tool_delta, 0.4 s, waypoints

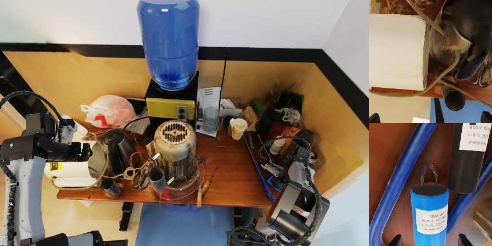R 424 817 367, 11 97 23, 75 -23 62, 51. L -409 578 373, -4 88 48, 100 2 4, 93. Camera 879, -1 74 67, 100 1 0

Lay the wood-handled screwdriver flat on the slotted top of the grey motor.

R606368447510525545500 L500500500
